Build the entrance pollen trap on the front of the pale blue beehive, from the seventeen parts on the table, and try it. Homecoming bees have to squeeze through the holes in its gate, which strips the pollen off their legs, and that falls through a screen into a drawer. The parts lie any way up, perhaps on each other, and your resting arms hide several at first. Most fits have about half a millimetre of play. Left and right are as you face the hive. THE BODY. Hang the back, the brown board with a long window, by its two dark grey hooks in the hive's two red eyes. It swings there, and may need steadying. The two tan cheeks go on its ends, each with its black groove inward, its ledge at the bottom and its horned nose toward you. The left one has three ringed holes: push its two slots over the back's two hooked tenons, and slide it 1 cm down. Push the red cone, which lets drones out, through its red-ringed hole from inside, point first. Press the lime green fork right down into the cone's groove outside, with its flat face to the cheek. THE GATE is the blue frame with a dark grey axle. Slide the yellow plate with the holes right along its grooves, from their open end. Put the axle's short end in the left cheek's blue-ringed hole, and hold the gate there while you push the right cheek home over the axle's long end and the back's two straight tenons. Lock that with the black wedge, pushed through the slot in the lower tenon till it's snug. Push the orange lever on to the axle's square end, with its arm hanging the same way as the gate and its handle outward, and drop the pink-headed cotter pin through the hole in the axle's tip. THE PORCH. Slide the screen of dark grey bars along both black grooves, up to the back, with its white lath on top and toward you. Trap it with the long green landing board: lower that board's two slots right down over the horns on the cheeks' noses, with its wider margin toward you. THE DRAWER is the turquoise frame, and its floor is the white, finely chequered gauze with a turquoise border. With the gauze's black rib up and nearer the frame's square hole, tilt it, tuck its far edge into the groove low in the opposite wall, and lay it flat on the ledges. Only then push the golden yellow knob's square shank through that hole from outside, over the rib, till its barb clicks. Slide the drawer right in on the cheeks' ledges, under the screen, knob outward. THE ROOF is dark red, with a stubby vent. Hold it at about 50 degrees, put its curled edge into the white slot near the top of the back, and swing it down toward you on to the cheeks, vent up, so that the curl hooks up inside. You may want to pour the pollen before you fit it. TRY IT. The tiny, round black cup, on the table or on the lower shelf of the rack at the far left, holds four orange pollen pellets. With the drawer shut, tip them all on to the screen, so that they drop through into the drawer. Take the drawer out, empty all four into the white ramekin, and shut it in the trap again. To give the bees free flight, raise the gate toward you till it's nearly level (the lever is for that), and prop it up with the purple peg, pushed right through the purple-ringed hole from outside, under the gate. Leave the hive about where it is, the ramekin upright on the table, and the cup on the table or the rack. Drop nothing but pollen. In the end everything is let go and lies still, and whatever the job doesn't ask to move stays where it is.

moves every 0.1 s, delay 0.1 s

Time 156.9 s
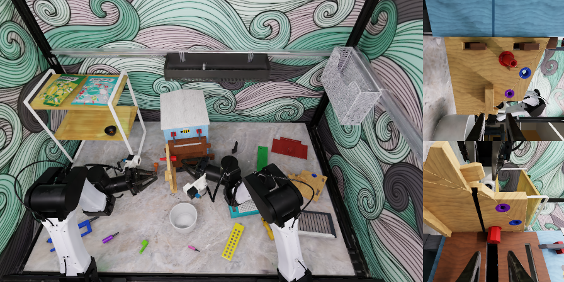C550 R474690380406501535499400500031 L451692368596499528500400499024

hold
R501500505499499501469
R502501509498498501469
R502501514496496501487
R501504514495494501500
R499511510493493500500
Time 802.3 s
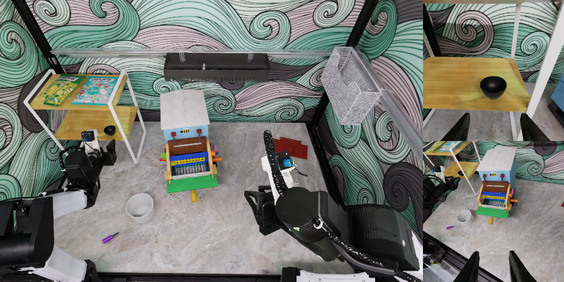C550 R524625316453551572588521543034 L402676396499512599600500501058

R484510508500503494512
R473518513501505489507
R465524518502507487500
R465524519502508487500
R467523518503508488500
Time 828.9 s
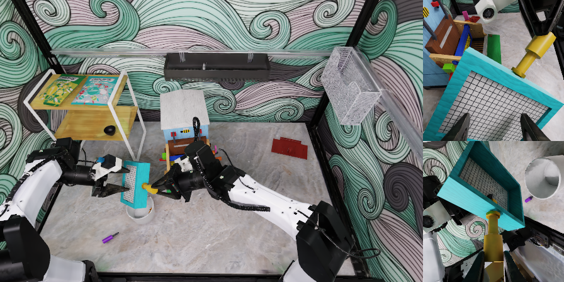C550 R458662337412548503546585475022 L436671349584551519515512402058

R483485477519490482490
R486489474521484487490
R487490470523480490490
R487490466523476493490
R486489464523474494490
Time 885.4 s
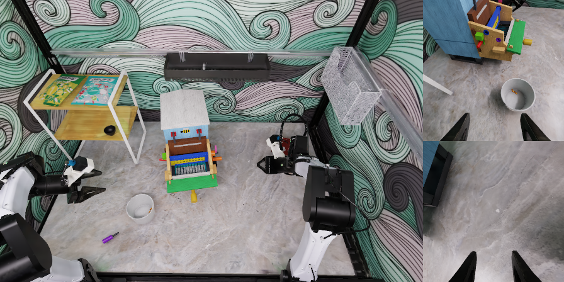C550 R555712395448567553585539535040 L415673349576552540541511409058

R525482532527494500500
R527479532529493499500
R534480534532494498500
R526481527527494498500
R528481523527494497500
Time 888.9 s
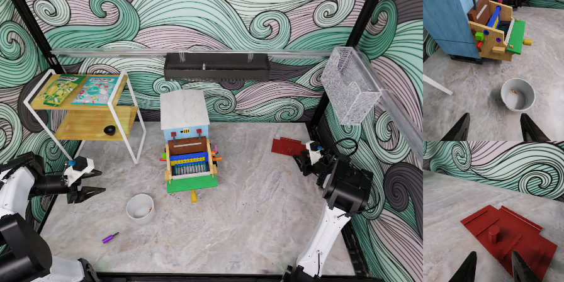C550 R595718412451525584586501550040 L415673349576552540541511409058

R500502500
R500502500
R500502500
R500502500
R500502500
R500502499
R500502499
R498504504
R495507509499502501500
R493509513
R491508515499502501500
R492503514
R496498511
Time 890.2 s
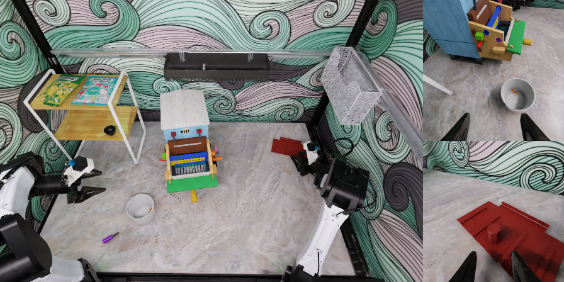C550 R592722415451527583586503550040 L415673349576552540541511409058

R500495507
R500497507
R498498509
R497498509
R496498509
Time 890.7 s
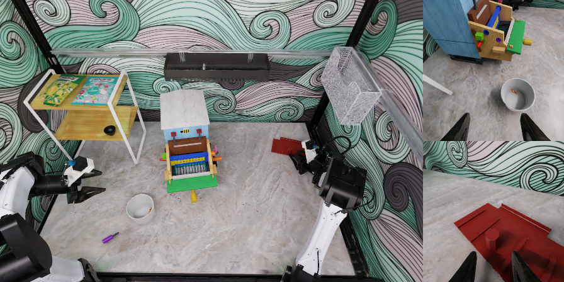C550 R592722417452527583587503549040 L415673349576552540541511409058

R495498510
R496498510
R496498509
R496499508
R497499507
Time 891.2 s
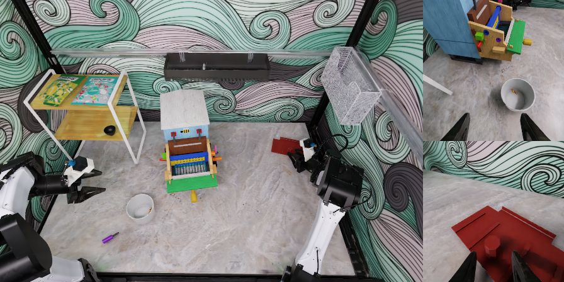C550 R591722419452526583587502550040 L415673349576552540541511409058

R498499505
R498499504
R498499503
R498499503
R498499503
R498499503
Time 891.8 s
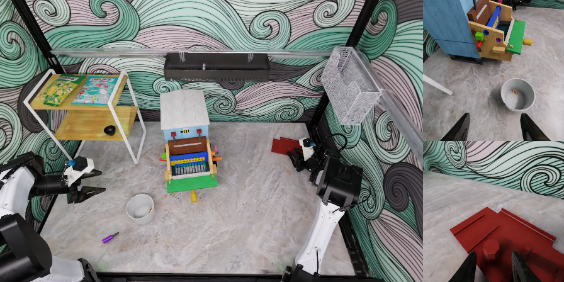C550 R591722420452526584587502549040 L415673349576552540541511409058

hold
hold
hold
hold
R501500500500501499460
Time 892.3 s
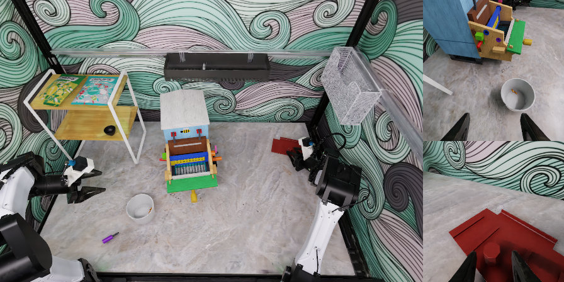C550 R590722421453526584587502549040 L415673349576552540541511409058

R501500500500500499460
R500500499500500500482
R500500499500500500484
R500500499500500500484
R500500499500500500484
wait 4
R500496499
R500491499
R500480499
R500470499
R500466499
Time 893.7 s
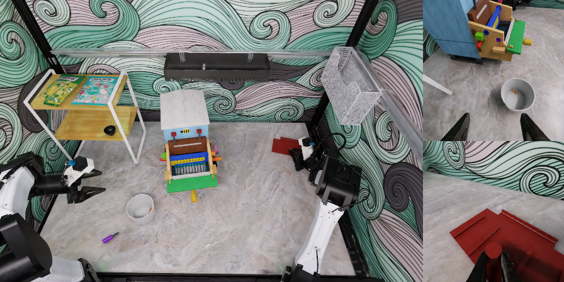C550 R590721420453527584588504548017 L415673349576552540541511409058

R500463500
R501466502
R501473502
R501478501
R501478502
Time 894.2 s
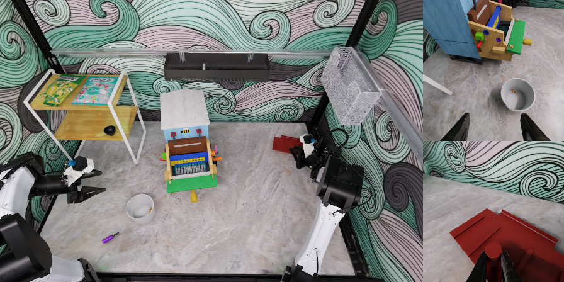C550 R590718420453528584588505548017 L415673349576552540541511409058

R501478502503500498490
R501477502503500498490
R501478502503500498490
R500483502503500499490
R500493501
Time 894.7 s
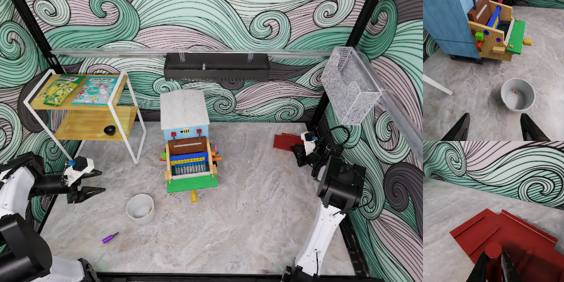C550 R591712421453526584588502548017 L415673349576552540541511409058

hold
R499504500
R499504500
R499504500
R499503500
R499503500
R499503500
R500503500
R500503500
R500503500
R493497495498499499490 L504498508502502502500
R485491491497499499490 L509496515504505504500
R477483484496499498490 L515491526508507506500
R473469481497499497490 L519488535511508508500
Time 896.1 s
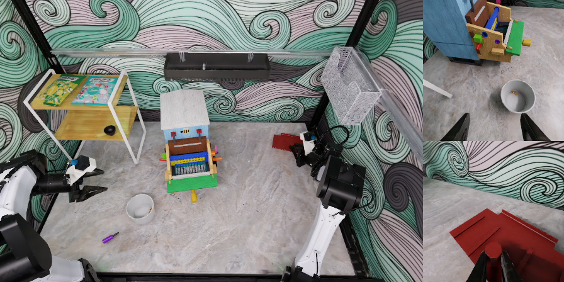C550 R587714418452529583587506548017 L418671351577552538536514408058

R476461482499499496490 L518489537511507508500
R478463484499500496490 L519487537511506507500
R479472483497500497490 L520486537512504506500
R477480482494500498490 L523483538513504506500
R485487486495500498490 L514488530510502505500
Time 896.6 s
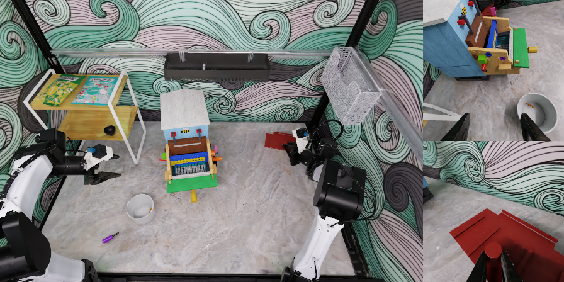C550 R576701411451532581586504550017 L429666362578551535522529407058

R484483491496499499490 L515485530510502504500
R482479494496498500490 L519484529511502503500
R477475494495498501490 L526479530513503503500
R471467494495497502490 L526479527513503502500
R470462494495497503490 L520480526511501502500
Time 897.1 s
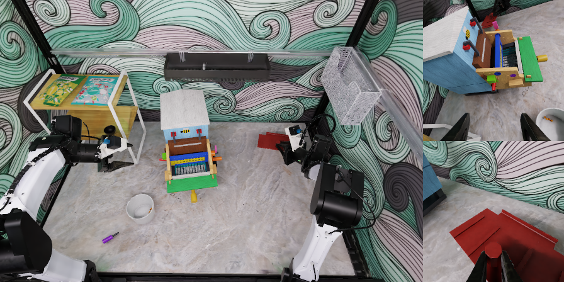C550 R567696409448537577584508553017 L440661369580549534514539409058

R472461495495497503490 L514484523510500502500
R473461493495498503490 L507488519508499502500
R472462491494498503490 L503492515506498502500
R471462488493498504490 L499494513505497501500
R480469491495499503490 L498495512504497501500
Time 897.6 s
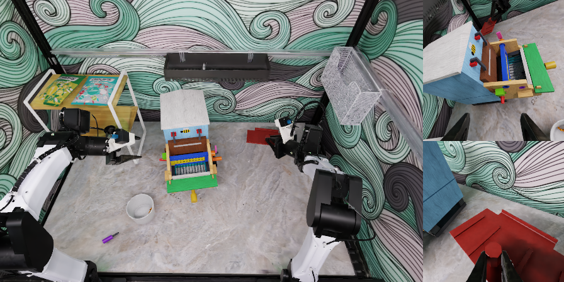C550 R553684407442539572581514557017 L444658372581547535513543411058

R481469488495499502490 L499495511504498502500
R480469486495499502490 L499496510504498502500
R474464483494498503490 L499496509504498501500
R480467486497498502490 L499497506503499501500
R481466484497498502490 L499498504
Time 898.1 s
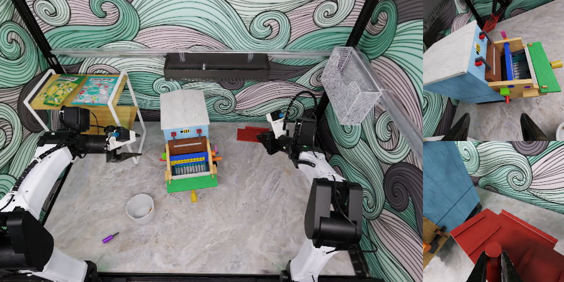C550 R543675402438541567577521560017 L443657374580547538514546413058

R481468481495499502490
R475465477494498502490
R481468481497498502490
R482468479497499502490
R483470476495499502490
